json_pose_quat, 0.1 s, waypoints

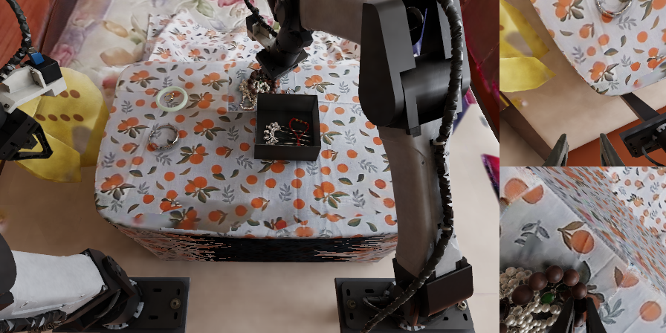R 503 -30 20, 29 19 -94, 61 -79 3, 13. L 210 351 163, 13 -9 -99, -50 -86 1, 32. Camera -34 23 565, 47 0 -88, 0 -100 0
{"right": {"position": [0.503, -0.030, 0.020], "rotation": [0.043, -0.930, -0.322, -0.169], "gripper": 0.013}, "left": {"position": [0.210, 0.351, 0.163], "rotation": [0.026, 0.962, -0.260, 0.076], "gripper": 0.032}}

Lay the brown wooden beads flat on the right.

{"right": {"position": [0.495, -0.039, 0.064], "rotation": [0.040, -0.932, -0.320, -0.164], "gripper": 0.005}, "left": {"position": [0.210, 0.351, 0.162], "rotation": [0.026, 0.962, -0.259, 0.079], "gripper": 0.031}}
